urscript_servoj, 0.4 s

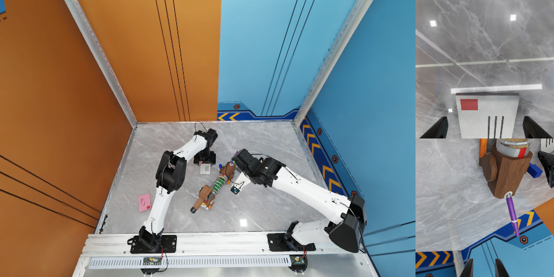R joints 47 80 71 -55 27 -99, 274 -121 185, 59 -3 -81, 52 78 35, 23. L joints -30 135 114 -69 0 -26, 398 76 20, 0 -1 -100, -7 -100 1, 76. Camera -113 53 892, 63 0 -78, -1 -100 -2
servoj([0.8216, 1.3911, 1.2388, -0.9678, 0.4637, -1.7358]) # right
rq_move(192) # right
servoj([-0.5291, 2.3624, 1.9939, -1.1971, 0.0074, -0.4618]) # left
rq_move(49) # left

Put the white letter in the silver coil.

rq_move(191) # right
servoj([-0.5293, 2.3683, 1.9803, -1.1693, 0.0077, -0.4614]) # left
rq_move(47) # left
